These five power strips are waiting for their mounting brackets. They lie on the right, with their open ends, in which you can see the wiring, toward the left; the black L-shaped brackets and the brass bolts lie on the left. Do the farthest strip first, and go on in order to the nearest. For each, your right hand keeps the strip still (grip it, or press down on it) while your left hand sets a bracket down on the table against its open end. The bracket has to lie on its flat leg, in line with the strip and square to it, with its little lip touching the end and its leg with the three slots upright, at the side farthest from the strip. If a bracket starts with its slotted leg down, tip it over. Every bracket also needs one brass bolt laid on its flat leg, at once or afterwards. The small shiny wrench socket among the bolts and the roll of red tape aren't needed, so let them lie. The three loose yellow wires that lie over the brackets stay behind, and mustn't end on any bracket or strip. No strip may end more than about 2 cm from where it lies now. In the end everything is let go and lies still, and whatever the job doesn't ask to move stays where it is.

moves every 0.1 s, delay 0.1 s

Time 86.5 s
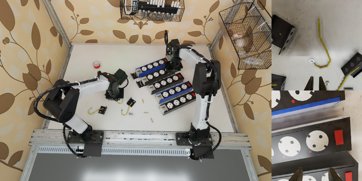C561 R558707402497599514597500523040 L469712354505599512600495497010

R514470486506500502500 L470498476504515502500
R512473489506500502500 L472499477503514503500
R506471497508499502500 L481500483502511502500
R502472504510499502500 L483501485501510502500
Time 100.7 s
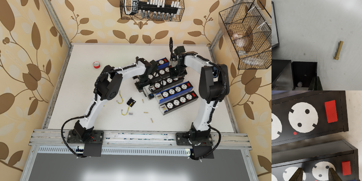C561 R564712395496598518597500522040 L514721370507599485409500459004

R500506498 L512498507502500494514
R500506498 L517498510503500491500
R500506498 L519497510503500490500
R500506498 L521497509503500489500
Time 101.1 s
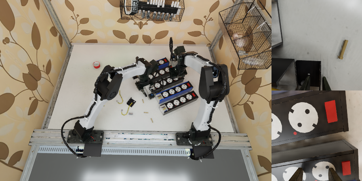C561 R564712395496598518597500522040 L515721371510599487409503459020

R500506498 L518497507502500490500
R500506499 L517497506502500491500
R500506498 L505497500500500497500
R500506498 L494496495498500503500
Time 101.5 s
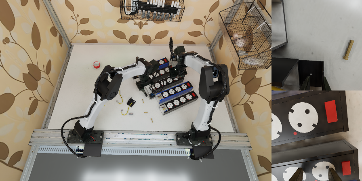C561 R564712395496598518597500522040 L516721371511599487409505459020

R500506499 L494487496498500502500
R500506498 L496478497
R500506498 L499466500
R500506498 L502456502
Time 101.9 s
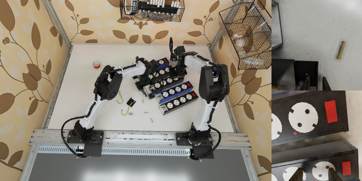C561 R564712395496598518597500522040 L515719370509598485409502459020

R500506498 L501465497501497499500
R500506498 L500476491501493500500
R500506498 L499485483501487500500
R500506498 L501486480502482499500
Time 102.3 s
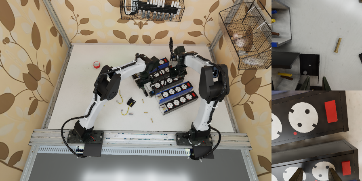C561 R564712395496598518597500522040 L514714369508598484410500456020

R500506498 L507485479504478498500
R500506498 L512484482506475496500
R500506498 L512486483507473496500
R500506498 L512488483507472496500
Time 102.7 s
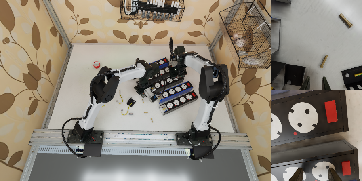C561 R564712395496598518597500522040 L513715361506599484418495443020

R500506499 L512488484507471496500
R500506498 L513488485507470496500
R500506498 L513488485507470496500
R500506499 L513488485506470496500
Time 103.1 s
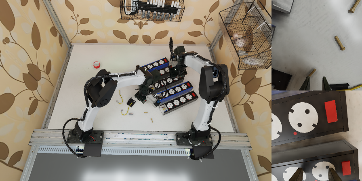C561 R564712395496598518597500522040 L513716351506599489437495423020

R500506498 L512488485506470496500
R500506498 L512488485506471496500
R500506498 L511488492506477495500
R500506498 L511488494505479495500
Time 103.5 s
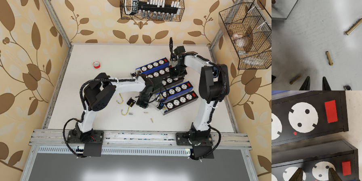C561 R564712395496598518597500522040 L513717343505600492458495410020

R500506498 L511488496505481495500
R500506498 L510488496505482495500
R500506499 L510488495504485495500
R500506498 L510487496504487495500
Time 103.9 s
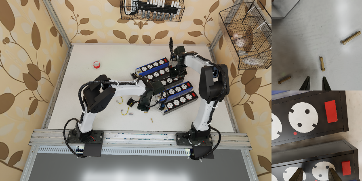C561 R564712395496598518597500522040 L513718339504600495473496404020

R500506498 L510487497504488495500
R500506498 L509487499504490494500
R500506498 L509489499504491494500
R500506498 L509491500504491494500
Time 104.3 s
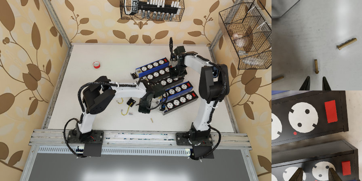C561 R564712395496598518597500522040 L513718337503600495482496402020

R500506498 L510490501504493494500
R500506498 L510489503504496494500
R500506498 L510487505504497494500
R500506498 L509487505504498494500
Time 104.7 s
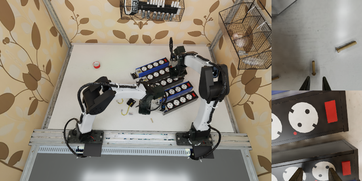C561 R564712395496598518597500522040 L513719335503600496487496401020

R500506499 L509487505504498494500
R500506498 L509487505504498494500
R500506498 L508488504504499495500
R500506499 L506492503502499497500
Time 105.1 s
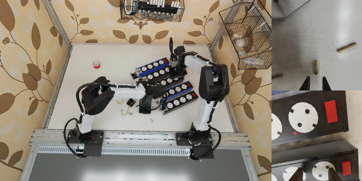C561 R564712395496598518597500522040 L515717336506600498488499401020

R500506499 L503497501
R500506498
R500506498
R500506498
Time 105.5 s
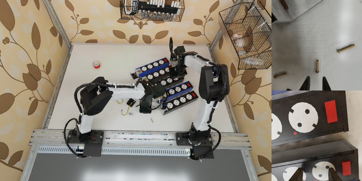C561 R564712395496598518597500522040 L515716337508600499489500401020

R500506499
R500506498
R500506498 L501506500500500500494
R500506498 L501511500500500500494
R500506498 L500514499
R500506498 L498517498
R500506498 L496520497
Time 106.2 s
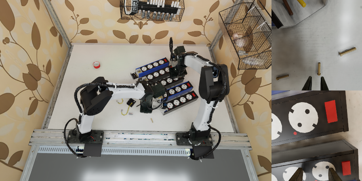C561 R564712395496598518597500522040 L517716337510599500489502401015

R500506498 L496521497
R500506498 L496522498
R500506498 L495523497499500503500
R500506499 L494520497499500503500
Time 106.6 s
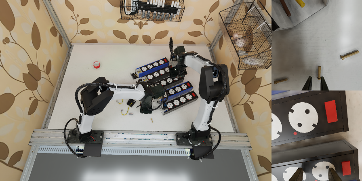C561 R564712395496598518597500522040 L517718337511599501489502401015

R500506498 L494517497499500503500
R500506498 L495514497498500503500
R500506498 L495514497498500503500
R500506499 L494514497498500503500
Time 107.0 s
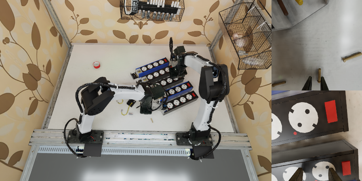C561 R564712395496598518597500522040 L517720337511599501489502401015

R500506498 L494512497498500503500
R500506498 L496507497
R500506498 L499502499
R500506498
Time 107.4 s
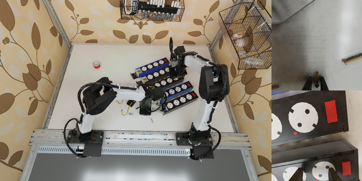C561 R564712395496598518597500522040 L516723337509600500489501401015

R500506498
R500506498
R500506499
R500506498
R500506498 L500500499500500500485
R500506498 L500500500500500500485
R500506498
